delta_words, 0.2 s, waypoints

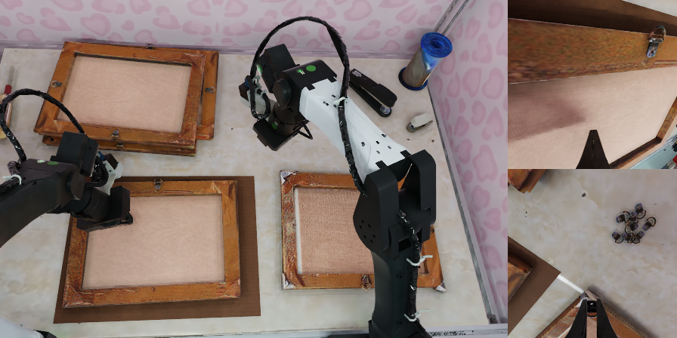R 110 763 443, -7 99 13, 73 -4 68, 10. L -188 825 272, 43 90 3, 90 -43 11, 0. Camera 863, 8 90 43, 100 -9 0

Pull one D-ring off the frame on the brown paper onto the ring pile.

R right 49 down 41 away 73 tipnear 1 cw 21 tipleft 2 close 10 L left 13 down 18 near 20 tipnear 5 ccw 1 tipleft 5
